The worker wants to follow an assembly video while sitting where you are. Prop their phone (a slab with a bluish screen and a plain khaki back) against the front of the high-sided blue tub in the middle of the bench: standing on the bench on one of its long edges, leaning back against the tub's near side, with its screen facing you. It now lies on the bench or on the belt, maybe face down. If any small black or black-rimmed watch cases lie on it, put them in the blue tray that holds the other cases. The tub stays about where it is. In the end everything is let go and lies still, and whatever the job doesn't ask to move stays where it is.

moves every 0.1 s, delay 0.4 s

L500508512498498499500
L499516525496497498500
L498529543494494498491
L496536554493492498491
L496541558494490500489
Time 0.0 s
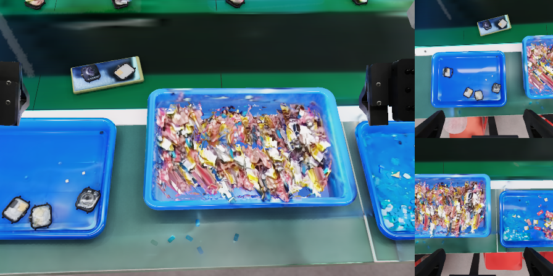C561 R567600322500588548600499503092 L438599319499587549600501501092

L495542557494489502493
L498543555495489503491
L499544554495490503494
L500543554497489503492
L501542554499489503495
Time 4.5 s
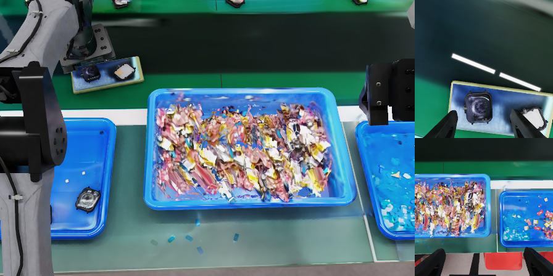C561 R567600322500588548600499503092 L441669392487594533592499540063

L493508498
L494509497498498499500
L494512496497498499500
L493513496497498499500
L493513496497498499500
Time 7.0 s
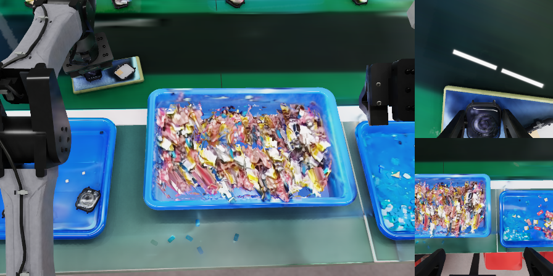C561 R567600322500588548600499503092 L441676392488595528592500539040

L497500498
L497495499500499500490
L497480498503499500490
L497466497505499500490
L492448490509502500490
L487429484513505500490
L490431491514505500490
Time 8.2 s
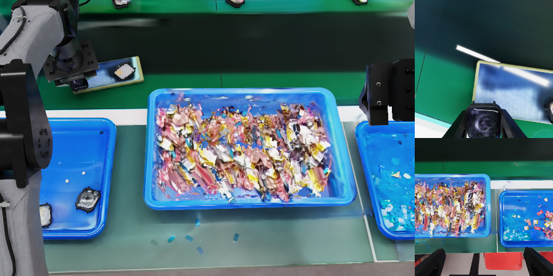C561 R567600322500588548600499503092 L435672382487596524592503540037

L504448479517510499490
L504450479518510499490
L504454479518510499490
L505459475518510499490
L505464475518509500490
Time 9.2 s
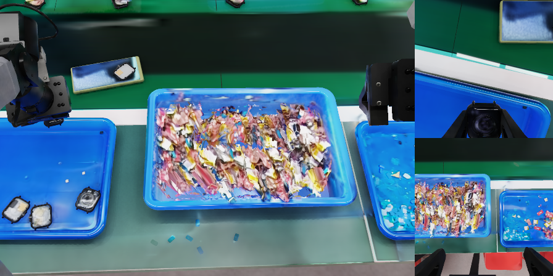C561 R567600322500588548600499503092 L432659351490593534596500527037

L516501496509511499490
L519502503507511499490
L520497515508510499490
L519494524508509498490
L521499522506509498490
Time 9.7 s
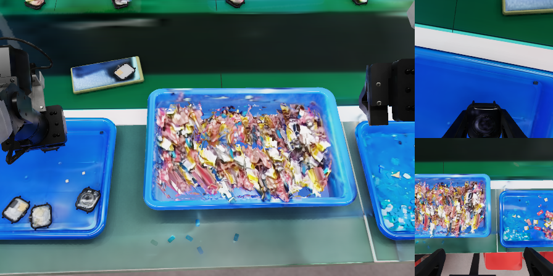C561 R567600322500588548600499503092 L432664339492593535598500521037

L519498521505508498490
L517488523508507498490
L514485523508506498490
L512484522508504499490
L511486520507503499490
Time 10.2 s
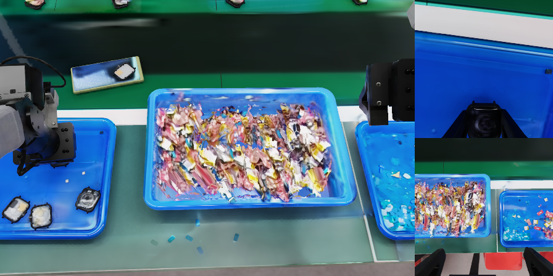C561 R567600322500588548600499503092 L435672337495595529599501516037

L511488518506503499490
L510490516505502500490
L510491514504502500490
L510491512504502499490
L510491511504502499490
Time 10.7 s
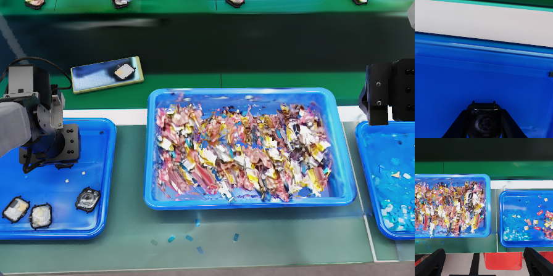C561 R567600322500588548600499503092 L436675337495596527599501514037

L510491509504502499490
L510491509504502499490
L510491509504502499490
L509491509504501499490
L506492508503501499490
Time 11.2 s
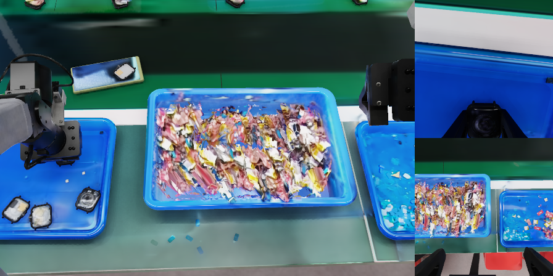C561 R567600322500588548600499503092 L436675339495596527599501514037

L502492507503500500490
L500492506503500500490
L499494504
L499495503
L499496502
L499496502
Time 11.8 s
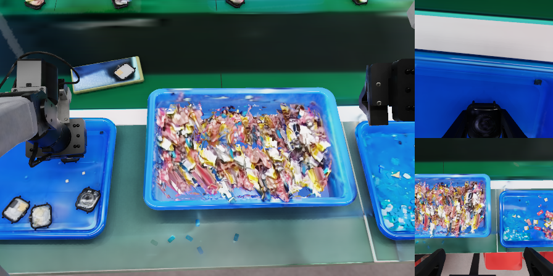C561 R567600322500588548600499503092 L439674340496596528599500513037

L499497501
L499497501
L499497501
L499497501
L499497501
L499497501
L500498501
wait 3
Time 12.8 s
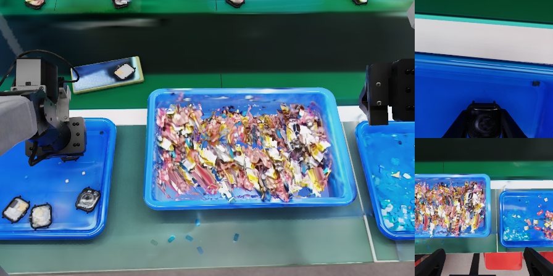C561 R567600322500588548600499503092 L438674341496596529599500513037

L500500500500500500516
L500499500500500500516
L494488495504498500515
L488476490507496501500
L487458491512499501500
L486450492514502501500
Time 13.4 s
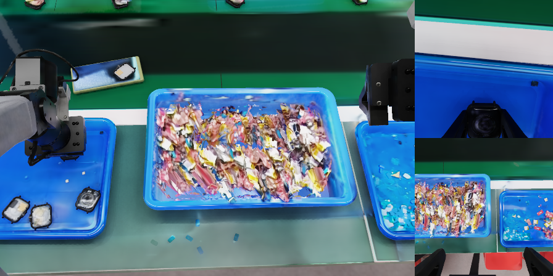C561 R567600322500588548600499503092 L438673341496595530599500513044

L499463503508511500500
L513481511500519499500
L526497522494525498500
L531502530493528498500
L536508534493530498500
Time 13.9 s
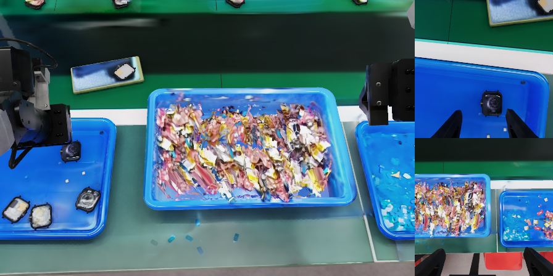C561 R567600322500588548600499503092 L434656342493588547599501514052

L538510535493531499500
L537512538494531499505
L536513539495530499505
L536518539495530499500
L537521538496530499500
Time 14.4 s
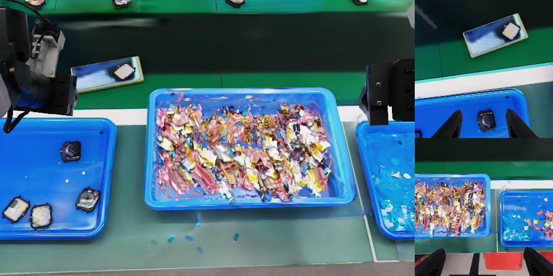C561 R567600322500588548600499503092 L440647356504586551599502488052

L538527537496531499500
L539532535496531499500
L538545531495530498500
L537556526493528498500
L524562515491518499500
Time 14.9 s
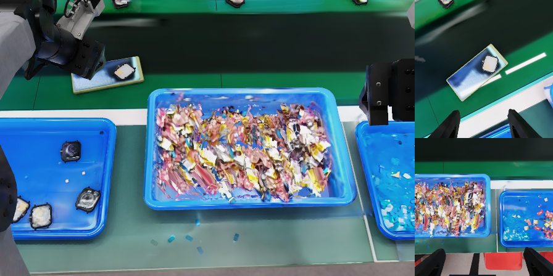C561 R567600322500588548600499503092 L451646377519584550590506456057

L511562506490509500500
L505546496491504499500
L503531495493503499500
L504521496495502499500
L504520496495502499500
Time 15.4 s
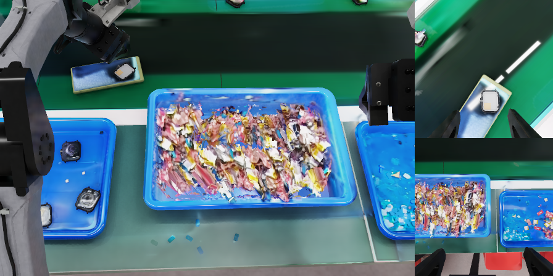C561 R567600322500588548600499503092 L460657393531584545574508434057

L504521496495502498500
L504521496495502498500
L504520495495502499500
L503516495496502499500
L503507496497501499500
L503501497
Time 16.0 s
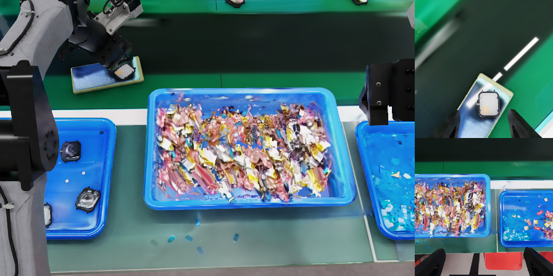C561 R567600322500588548600499503092 L460662393531585542574507433057

L502500498
L502501498
L501501498
hold
hold
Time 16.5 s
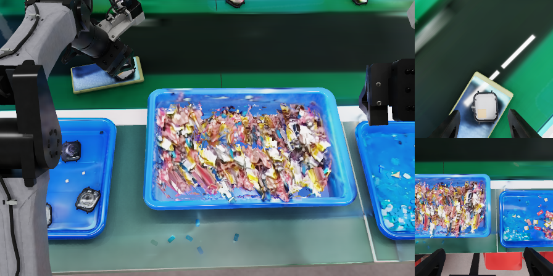C561 R567600322500588548600499503092 L461666393532586539573504432057

hold
hold
L499504502
L497508504
L497512505498500500500
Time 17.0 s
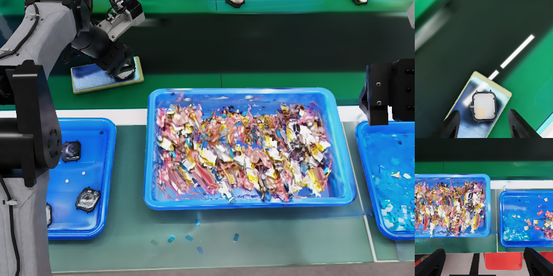C561 R567600322500588548600499503092 L461666392532587538573503431057

L496512505
L496511502498500500500
L496511499
L496510499498500500500
L496511499
L496509499
L496508499498500500500
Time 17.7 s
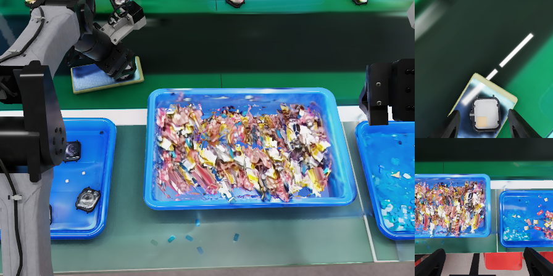C561 R567600322500588548600499503092 L461671393533587536573501431057

L496508499
L496509498
L496509498498500500500
L496510497
L496511496
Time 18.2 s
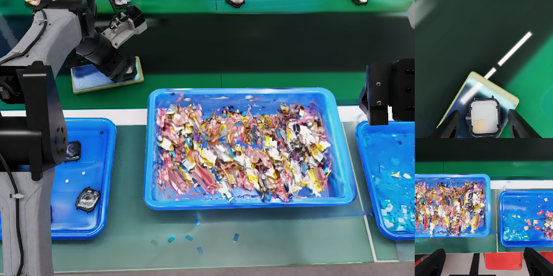C561 R567600322500588548600499503092 L461674393533588534572500431057

L495508498
L496509497
L496508497
L496509497
L496509497
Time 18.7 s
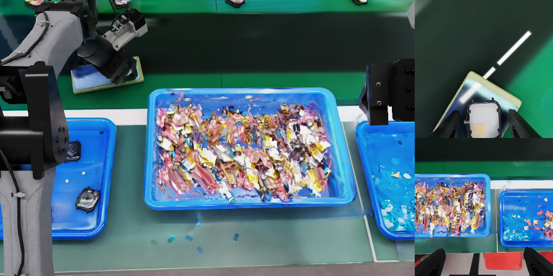C561 R567600322500588548600499503092 L461676393533588533572499431057

L496508497
L498508497
L498508497
L498508497
L498508497
L498508497
L498508497
L498508497498499501460
L498508497498499501460
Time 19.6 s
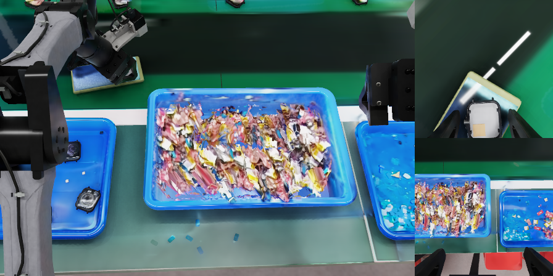C561 R567600322500588548600499503092 L461676393534588533572499430057

L499507496497499500462
L499507495497499500463
L499507495497499500463
L500507496497499500463
L500501497498499500490
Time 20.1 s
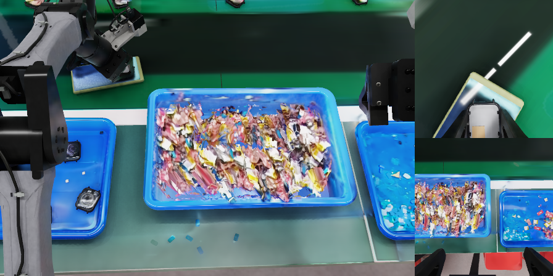C561 R567600322500588548600499503092 L461676393534588534572500430038

L500496498499499500490
L499480498502499500490
L499465498505499501490
L491445496508496501490
L482424493511492501490
L482425499512493501490
L484429508514494501490
L477436505514490501490
L471444494512486501490
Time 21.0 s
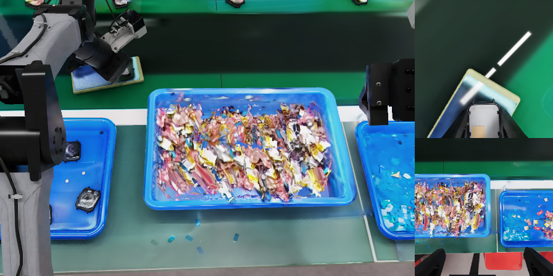C561 R567600322500588548600499503092 L460675390533588533572499431038

L463442489512482502490
L457438493516480503490
L457439494517480505490
L458446490516481505490
L467452498515485505490
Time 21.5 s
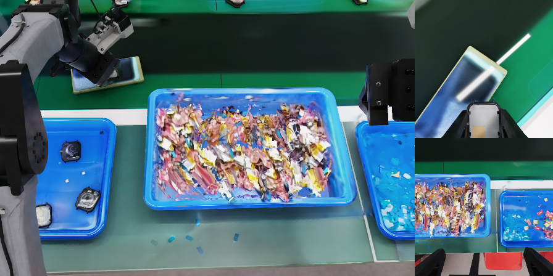C561 R567600322500588548600499503092 L456669384532588534576497435038

L467454496515485505490
L466455493515484506490
L463455485515483506490
L467452495516485506490
L467452495517485506490
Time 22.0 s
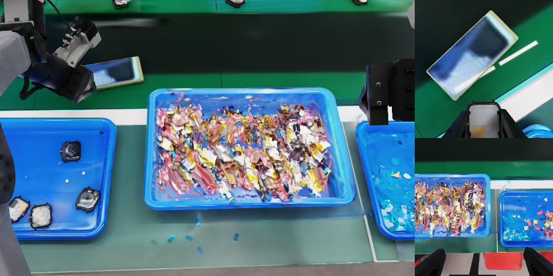C561 R567600322500588548600499503092 L443664371524588540588498452038

L468455492517484506490
L466458482516483506490
L469457491516485507490
L469457492517484507490
L469459489518484507490
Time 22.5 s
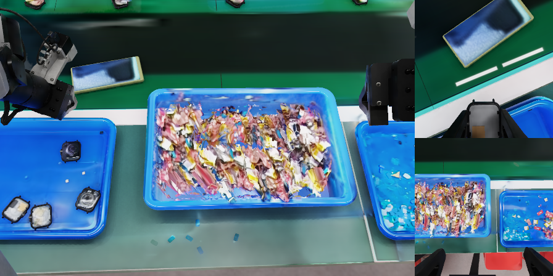C561 R567600322500588548600499503092 L435663360517588544594499466038

L466462480517482507490
L469461490516484508490
L470471496515484507490
L471482496512484507490
L471491491510484506490
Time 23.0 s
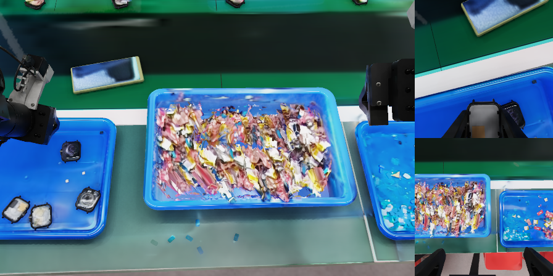C561 R567600322500588548600499503092 L429662348510587548598500479037

L473493504508487505490
L477489520508491506490
L479488530508494506490
L481491530506496505490
L482484530508496506490
